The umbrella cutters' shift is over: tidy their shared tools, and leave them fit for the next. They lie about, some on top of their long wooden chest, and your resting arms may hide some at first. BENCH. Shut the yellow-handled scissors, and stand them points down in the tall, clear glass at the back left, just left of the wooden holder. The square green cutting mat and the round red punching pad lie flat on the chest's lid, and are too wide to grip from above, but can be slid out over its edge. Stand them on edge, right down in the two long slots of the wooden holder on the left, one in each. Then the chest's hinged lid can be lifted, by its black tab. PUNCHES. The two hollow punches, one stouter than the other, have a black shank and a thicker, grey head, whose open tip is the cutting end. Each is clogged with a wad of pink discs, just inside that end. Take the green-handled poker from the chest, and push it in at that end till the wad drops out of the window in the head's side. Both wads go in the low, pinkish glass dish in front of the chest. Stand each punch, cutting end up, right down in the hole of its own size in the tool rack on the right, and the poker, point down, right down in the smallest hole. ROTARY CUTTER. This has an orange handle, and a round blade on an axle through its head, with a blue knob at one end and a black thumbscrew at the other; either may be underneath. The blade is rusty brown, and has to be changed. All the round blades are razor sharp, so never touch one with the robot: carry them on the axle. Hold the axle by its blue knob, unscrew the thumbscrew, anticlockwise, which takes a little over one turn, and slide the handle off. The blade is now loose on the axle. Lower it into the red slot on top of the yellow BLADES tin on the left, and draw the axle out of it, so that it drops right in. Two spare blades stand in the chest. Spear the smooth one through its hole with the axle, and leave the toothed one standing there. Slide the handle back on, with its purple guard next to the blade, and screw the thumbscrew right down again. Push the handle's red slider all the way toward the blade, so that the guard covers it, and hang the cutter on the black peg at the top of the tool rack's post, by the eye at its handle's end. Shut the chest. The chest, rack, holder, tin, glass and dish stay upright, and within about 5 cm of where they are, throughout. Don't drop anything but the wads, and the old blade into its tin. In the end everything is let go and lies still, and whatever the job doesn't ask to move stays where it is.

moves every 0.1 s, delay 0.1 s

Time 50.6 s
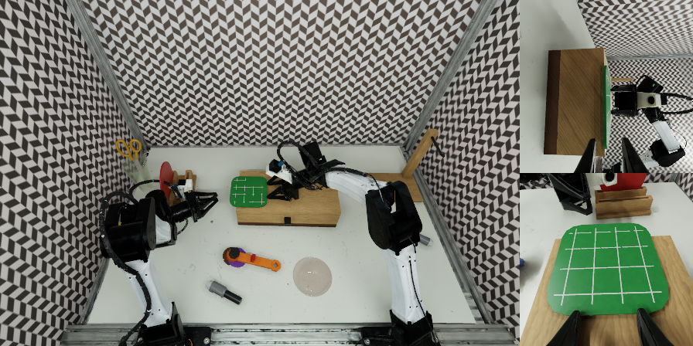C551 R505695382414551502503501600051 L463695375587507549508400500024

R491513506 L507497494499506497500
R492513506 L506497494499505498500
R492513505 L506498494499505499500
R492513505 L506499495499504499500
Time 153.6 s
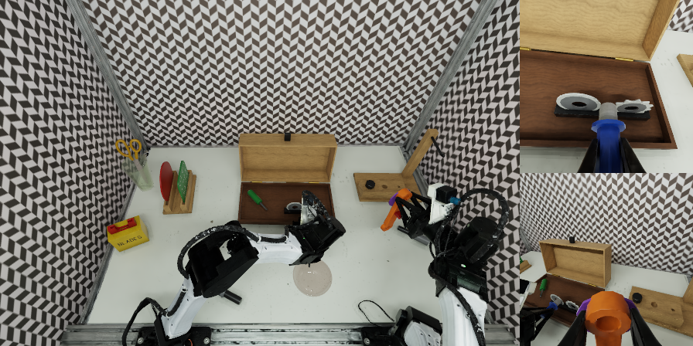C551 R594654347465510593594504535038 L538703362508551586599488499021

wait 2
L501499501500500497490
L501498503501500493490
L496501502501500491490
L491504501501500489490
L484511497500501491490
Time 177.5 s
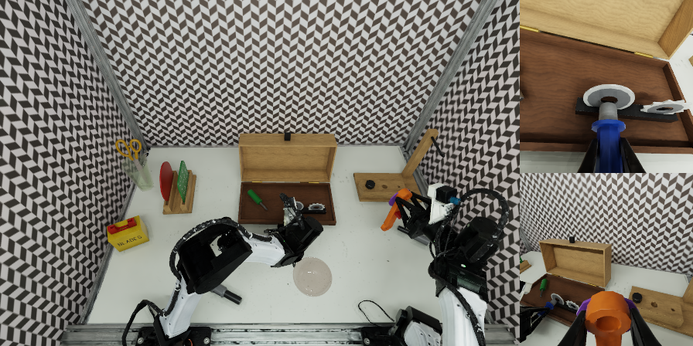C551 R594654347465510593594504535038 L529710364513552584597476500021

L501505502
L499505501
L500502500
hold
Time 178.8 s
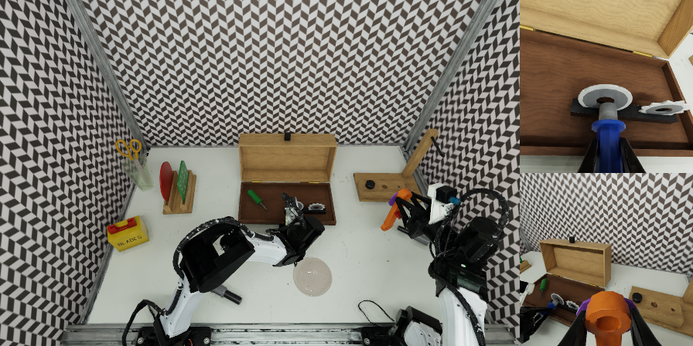C551 R594654347465510593594504535038 L530711365514552584597476499021

L500502505
L499502506
L497502508
L498502509
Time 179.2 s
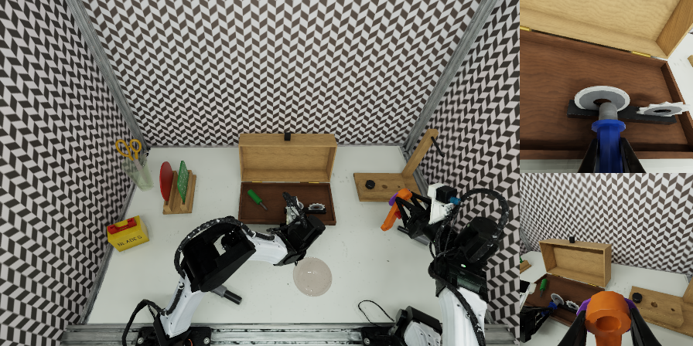C551 R594654347465510593594504535038 L531711366514552584597476499021

L498501508
L498501509
L498501509
L497501509
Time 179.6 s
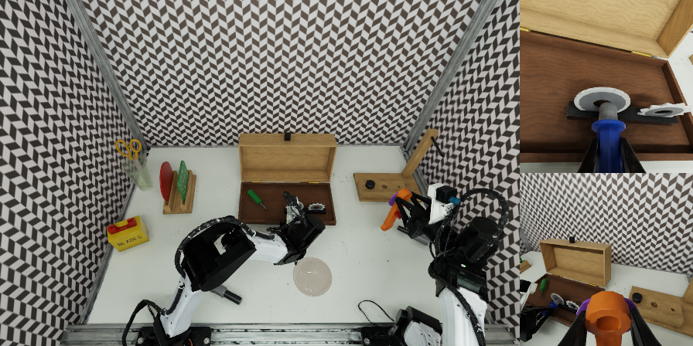C551 R594654347465510593594504535038 L531712366514553584597477498021

L497501509
L497500509
L497500509
L497499509
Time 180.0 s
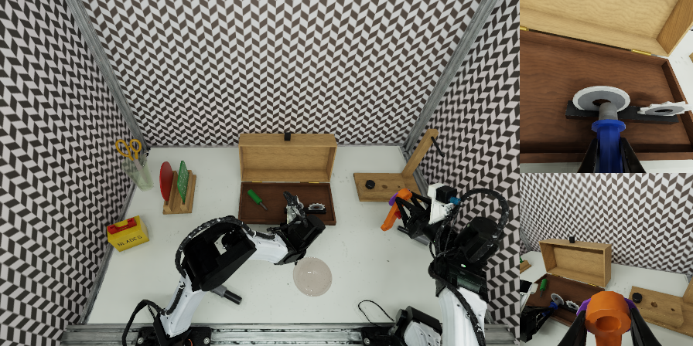C551 R594654347465510593594504535038 L531712366514553584597477498021

L497499509
L497499509
L497499509
L497499509
L497499509
L497499509
L497499509
L496498506501497498490
L496498503501497498490
L496498497501497498490
L495497491501497498490
L495497487501497498490
L496497484
L496496482501499500490
L497494484
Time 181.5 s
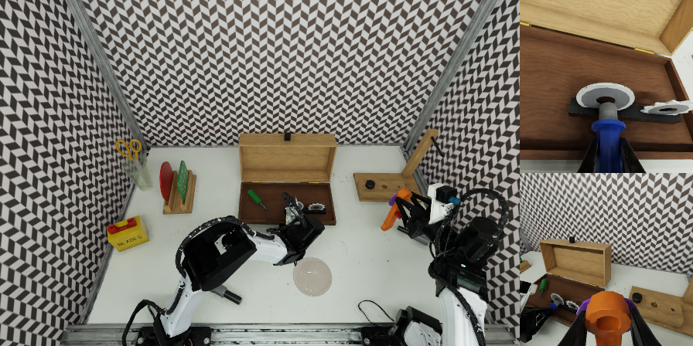C551 R594654347465510593594504535038 L531713366514553583597476499021

L498492485
L498492486
L497492490
L496493493
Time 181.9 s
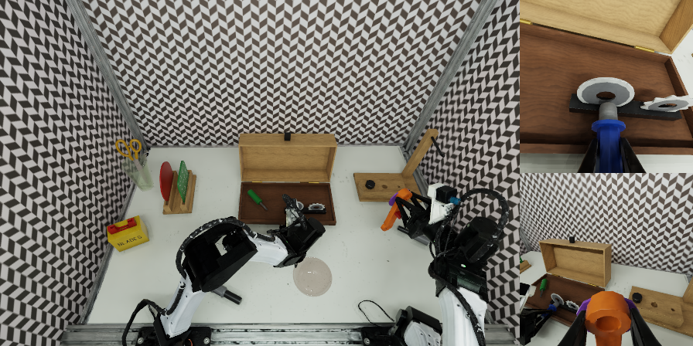C551 R594654347465510593594504535038 L531713365513553584597477499021

L496493495
L496493496
L498493495
L498493495
L498493495
L498493495
L498493495
L498493495
L499493496
L500493497
L500496498
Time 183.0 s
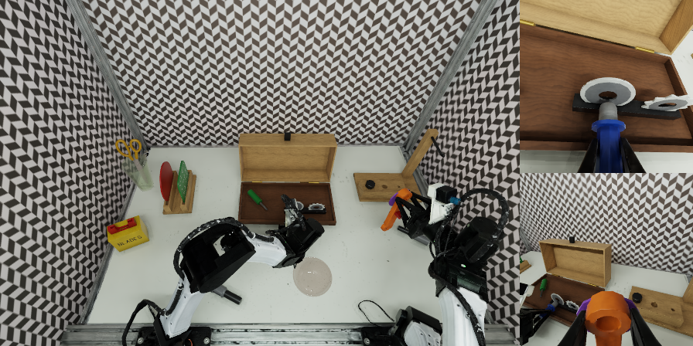C551 R594654347465510593594504535038 L530712364514553584597476499021

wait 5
L500501500
L500501501
L500501502
L500501503
L500500504
L500501505
L500501505
L500500505
L501500504
L501500504
L502500504
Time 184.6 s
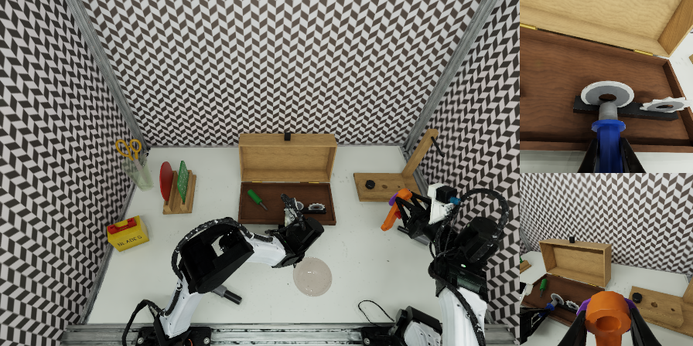C551 R594654347465510593594504535038 L530711364513552584597476499021

L502500504
L502500503
L502500503
L501501503
L501501503
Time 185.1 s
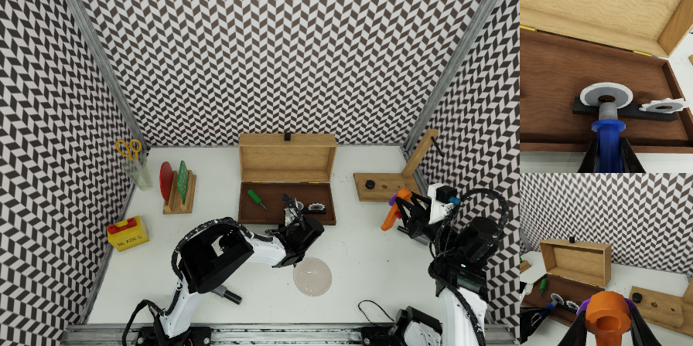C551 R594654347465510593594504535038 L530711364514552584597476499021

L501503501
L501504500
L501504499
L501504499
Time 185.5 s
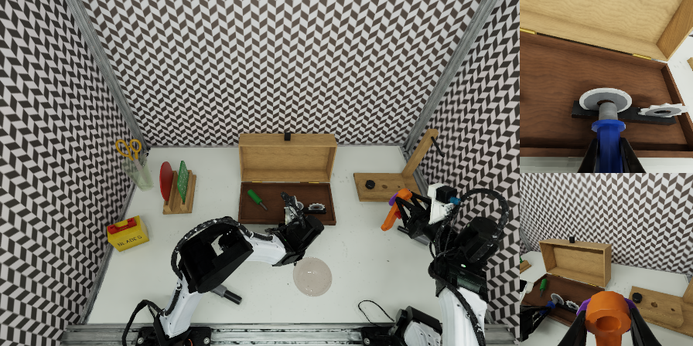C551 R594654347465510593594504535038 L530710365514552584597475499021

L500504499
L500504499
L500504499
L500503499
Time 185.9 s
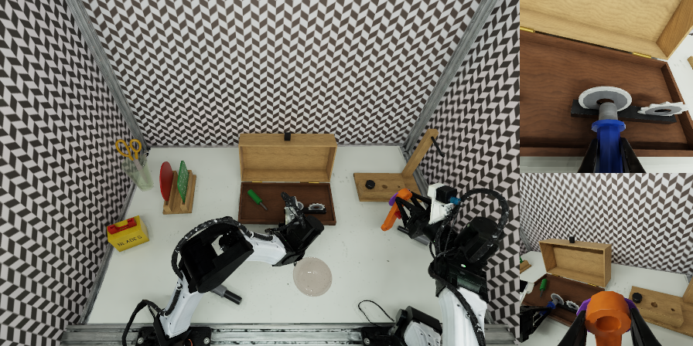C551 R594654347465510593594504535038 L530711365514552584597476499021

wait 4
L500499500
hold
L500499501
L499499502
L499499503
L499499503
L498499504
L498499504
L499499503
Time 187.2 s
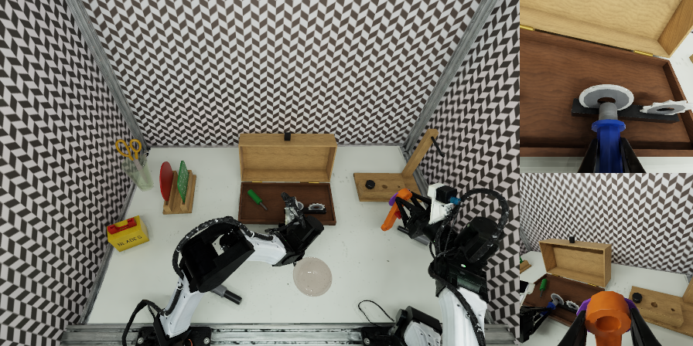C551 R594654347465510593594504535038 L530712365514553584597476499021

L499499503
L500499502
L500499502
L500499502
L500499502
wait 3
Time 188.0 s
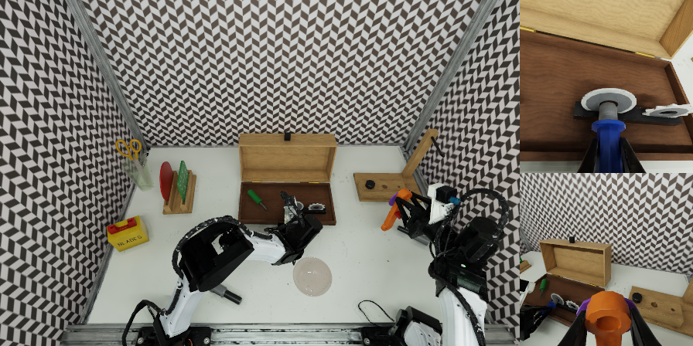C551 R594654347465510593594504535038 L529711366514552584597476499021

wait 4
L501500500
L501501501
L501502502
L500502502
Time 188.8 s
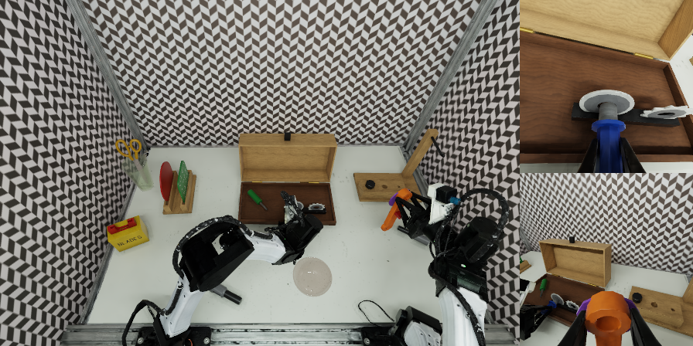C551 R594654347465510593594504535038 L530711366514552584597476499021

L499502504
L499500505
L499500506
L499500505
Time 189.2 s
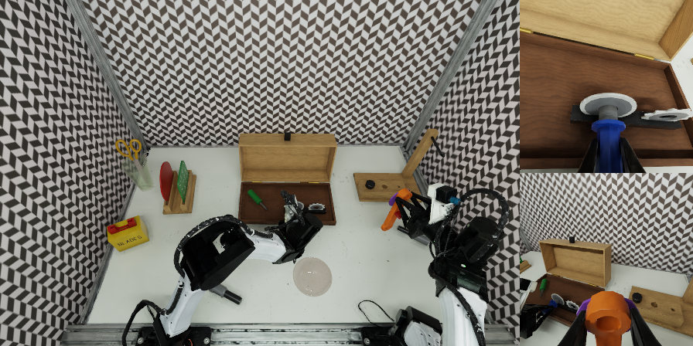C551 R594654347465510593594504535038 L530712368514552584597476499021

L500500504
L500500502
hold
hold
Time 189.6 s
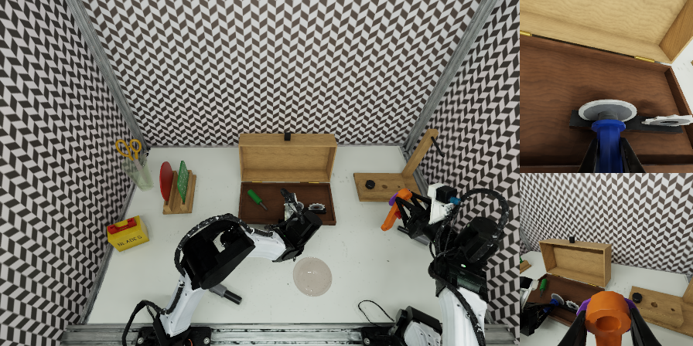C551 R594654347465510593594504535038 L530711369514552584597476499021

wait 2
L499501501
L500501502
L500501505
L500501506
L500501506
L500501505
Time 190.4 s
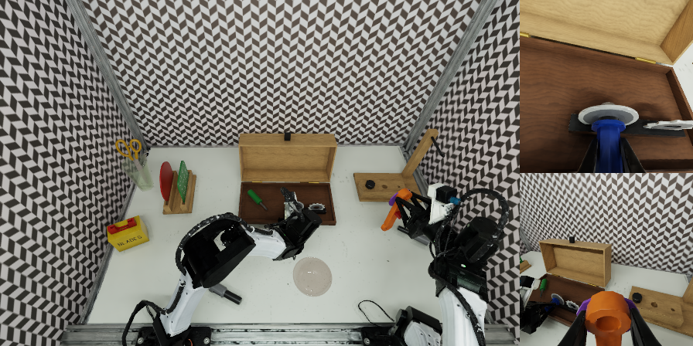C551 R594654347465510593594504535038 L530712370514552584597476499021

L500501502
L499501500499500501490
L499497499
L499494499
L501484501502500500490
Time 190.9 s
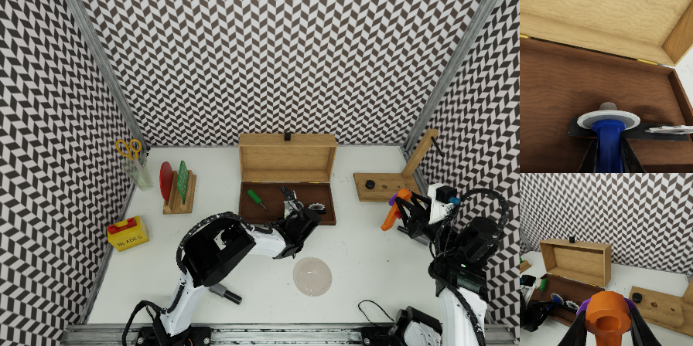C551 R594654347465510593594504535038 L530712371513553584597476499021

L502475504505499498490
L503466504510499497490
L503458504514499496490
L503451504519499495490
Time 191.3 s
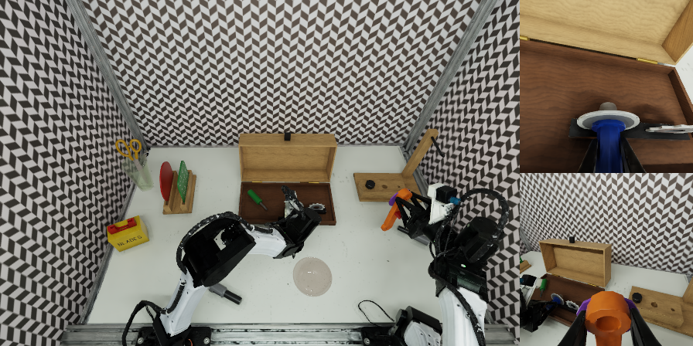C551 R594654347465510593594504535038 L530712371513552584598479498021

L502444504522498494490
L500441504523496493490
L500441502523496492490
L498451500518497493490
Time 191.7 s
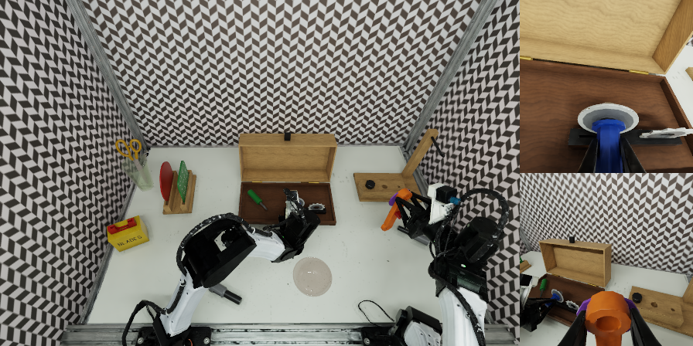C551 R594654347465510593594504535038 L530706373514541590598480494021

L496466496513498496490
L497476494508498497490
L498479494506499497490
L499481494505499497490
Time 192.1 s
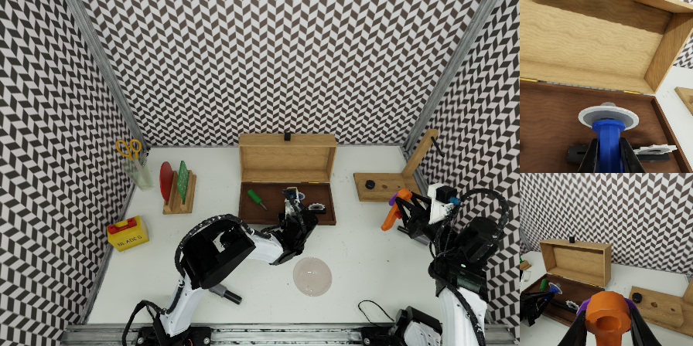C551 R594654347465510593594504535038 L530700374514531594597478493021

L498483493504499498490
L498485493503499498490
L498486494502499498490
L499488498
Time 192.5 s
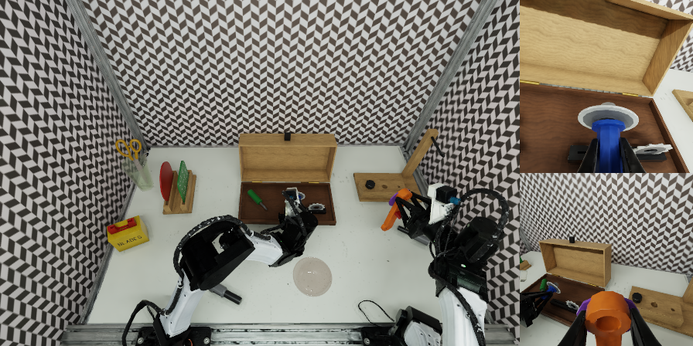C551 R594654347465510593594504535038 L530697372514528595597477493021

L499494500
hold
L499504500
L500504499
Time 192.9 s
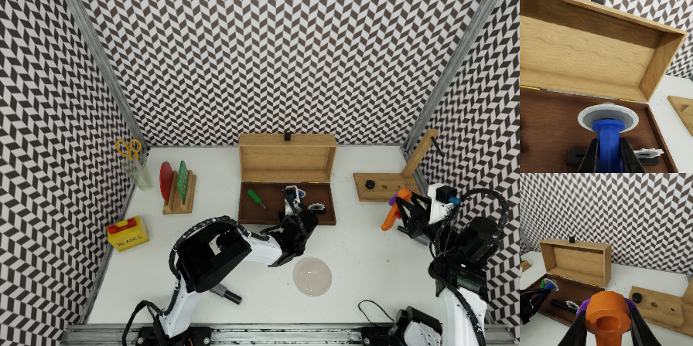C551 R594654347465510593594504535038 L529695372513527595597476493021

L500504500
L500503500
L500503500
L500503500
L500503499
L500503499
L500503500
R490499499502495500490 L504496500502503500490
R481498497503490499490 L507489501505504499490
R466499496505482497490 L510482498508511499490
R453503495505475497490 L513476496510517499490
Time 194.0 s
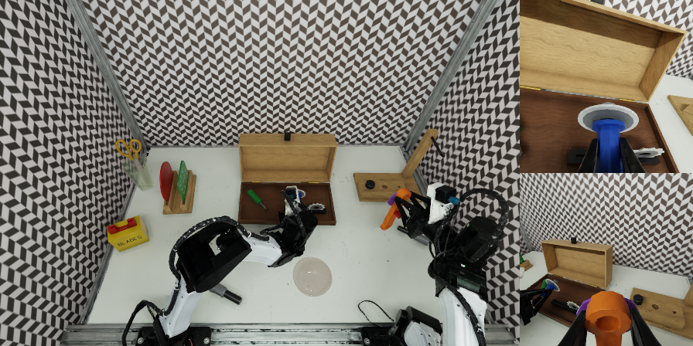C551 R591653347460508591592502540038 L530694372515525596597476491021

R440508494505468497490 L510475489510526501490
R434512493505464497490 L509468484510533501490
R429513491505462497490 L501463481510539501490
R428513489505461497490 L496462480510542501490
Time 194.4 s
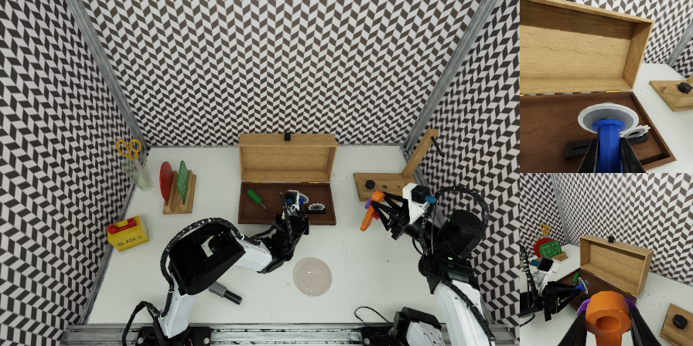C551 R574656346435507576576500565038 L530694367535524590593481469021

R430513488505461498490 L494465476510544502490
R432514488504462498490 L495469472509545502490
R439508489504466499490 L496471469508546502490
R445501491506469500490 L496474466507547503490
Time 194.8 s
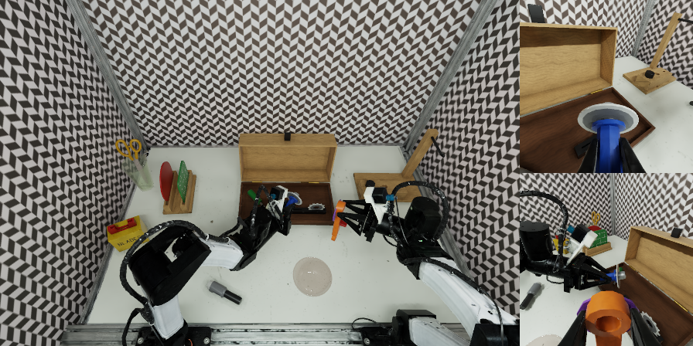C551 R549666344409512540541505591038 L522685362567521571574486435021

R458496494506476500490 L493479464506547504490
R468497495505481501490 L490484461505547505490
R480495495505488501490 L487486462505546505490
R487495495504491501490 L485484465505544504490
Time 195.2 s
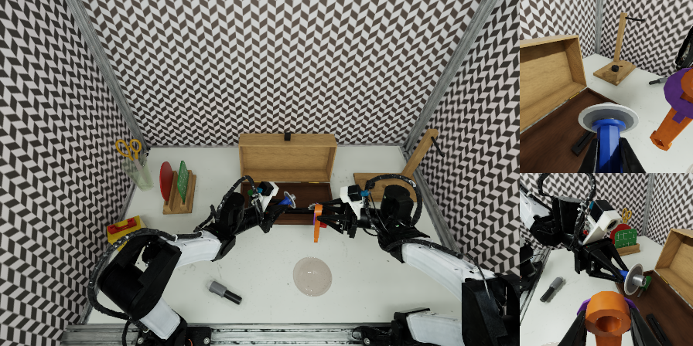C551 R539667344403511523524503597038 L517680357586522547550490414021

R493495495503494501490 L486476471506541501490
R495494496503495501490 L486471474507537499490
R495495496502496501490 L488472476506533498490
R495496497502496501490 L489474478506528498490
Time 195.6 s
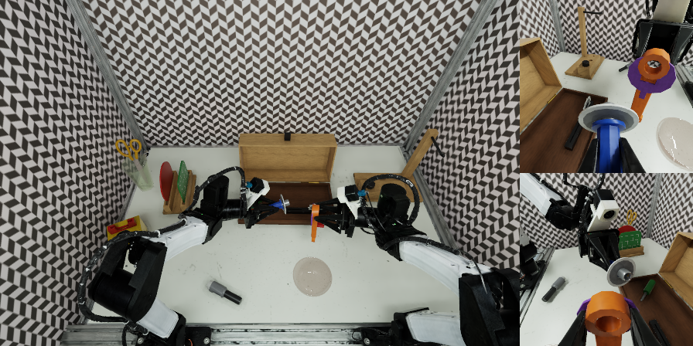C551 R537667344403510521521501598038 L511675353595525518520495402021

R495496498502497501490 L491478481505524498490
R496496500 L492482484503520498490
R494496502502500500490 L493488485501517498490
R491497504 L493494487499515498490
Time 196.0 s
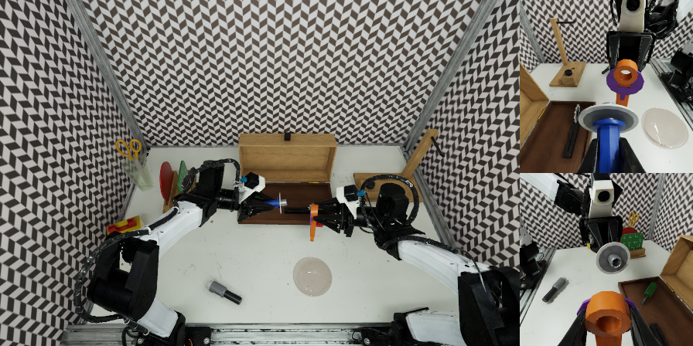C551 R536666343402509519519500598038 L508667350597525500499502400021

R485498505 L493498488498513499490
R483500508500503500490 L493497490498512499490
R479502508499503500490 L494497493499510500490
R478502509499503501490 L494498495500509501490
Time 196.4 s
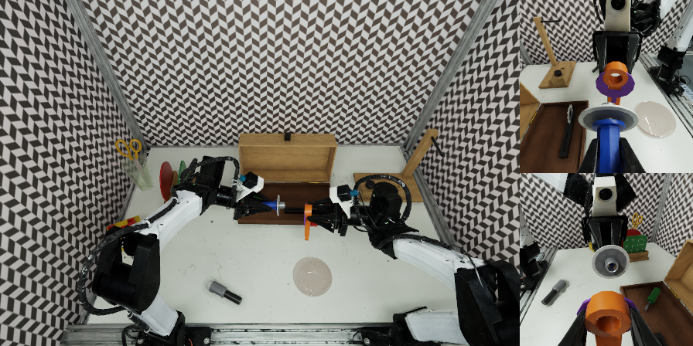C551 R531666343402510517517498599038 L507667348596528492491502400021

R478501509 L496501497500507502490
R480500508499503501490 L498504498500506504490
R484499507 L498507499500504505490
R488498507500502500490 L499508500500503505490
